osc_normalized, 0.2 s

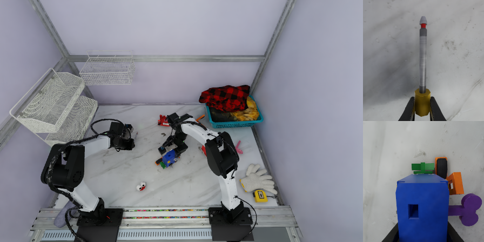R 295 -33 89, -21 29 -93, 80 60 1, 47. L 370 224 37, 37 -23 -90, -19 -97 17, 19. Camera -105 -70 883, 62 -1 -79, -1 -100 1

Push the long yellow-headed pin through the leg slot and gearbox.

[-0.002, 0.001, -0.001, 0.000, 0.000, 0.000, 1.00, 0.003, -0.040, 0.012, 0.061, -0.163, -0.141, 1.00]
